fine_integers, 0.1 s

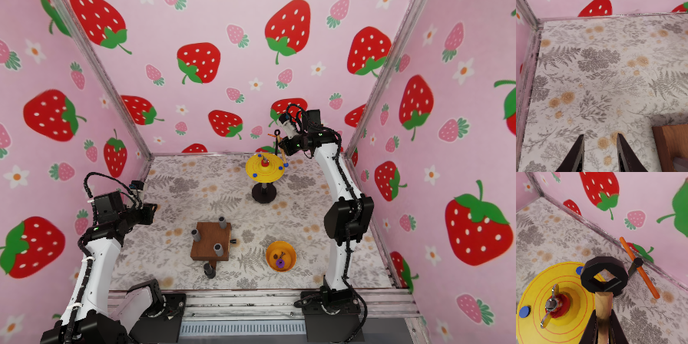R 513 -157 304, 59 51 -63, 63 -78 -4, 11. L 289 346 204, 74 -7 -66, -10 -100 0, 31. Camera -126 -56 898, 64 0 -77, -1 -100 -1
51273,-15716,30380,-24386,-8400,-11458,1112,28915,34591,20417,28251,-1336,12679,3132

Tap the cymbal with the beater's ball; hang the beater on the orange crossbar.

52885,-13013,36526,-22506,-7895,-14267,456,28891,34585,20396,28242,-1331,12676,3160
